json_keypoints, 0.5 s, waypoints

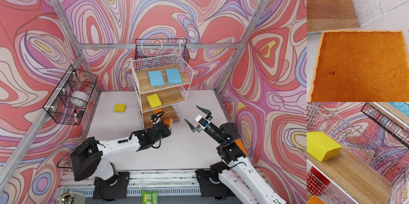R 247 -153 323, 75 66 8, 52 -65 55, 90. L 246 -27 158, 62 -53 -59, -3 -76 65, 56. Camera -132 57 884, 64 -1 -77, -1 -100 0
{"right": {"points": [157.3, -232.4, 313.6, 218.1, -117.1, 292.3, 275.6, -189.0, 353.3]}, "left": {"points": [172.6, 36.1, 228.0, 245.5, -55.7, 182.4, 247.4, 1.6, 132.9]}}

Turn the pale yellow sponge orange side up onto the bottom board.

{"right": {"points": [137.1, -255.8, 371.4, 222.8, -162.1, 334.4, 267.9, -262.0, 352.9]}, "left": {"points": [242.1, -73.6, 134.4, 342.3, -93.7, 68.9, 341.3, -57.6, 66.3]}}
